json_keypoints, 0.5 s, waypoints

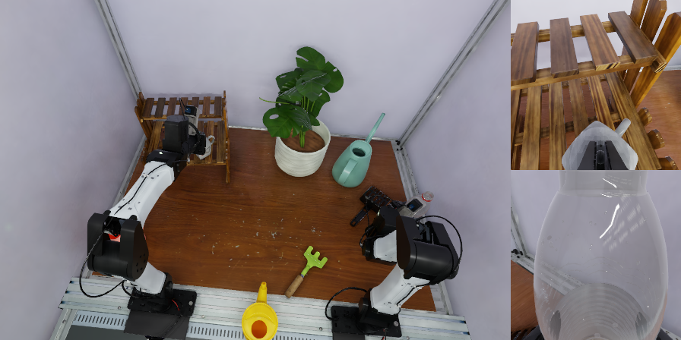R 332 -474 118, 57 -81 -11, -82 -58 0, 60. L 473 264 253, 86 -7 -51, -8 -100 0, 8. Camera -130 31 943, 57 3 -82, 9 -100 2
{"right": {"points": [263.5, -376.0, 131.4, 364.8, -450.6, 118.1, 299.4, -496.6, 118.1]}, "left": {"points": [370.0, 272.5, 313.7, 472.1, 250.3, 253.0, 474.4, 278.3, 253.1]}}

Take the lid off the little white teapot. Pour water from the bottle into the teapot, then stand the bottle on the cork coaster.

{"right": {"points": [262.4, -376.6, 131.9, 361.8, -452.7, 117.7, 299.0, -496.4, 118.2]}, "left": {"points": [369.9, 272.6, 313.5, 472.3, 252.5, 253.0, 474.2, 276.1, 253.1]}}
